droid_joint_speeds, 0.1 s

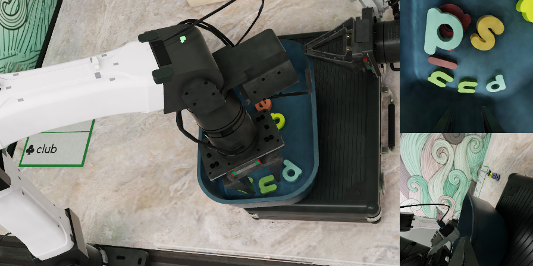R joints 15 115 42 65 -75 68, 320 -48 132, -1 100 -4, 24 -3 -97, 0. L joints -59 101 77 -66 14 -88, 129 10 108, -21 -13 -97, 48 -87 1, 33. Camera -121 -205 779, 40 40 -83, 17 -92 -36

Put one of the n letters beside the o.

[0.00, 0.00, 0.00, 0.00, 0.00, 0.00, 1.00, 0.00, 0.02, -0.10, 0.10, 0.02, 0.10, 0.65]
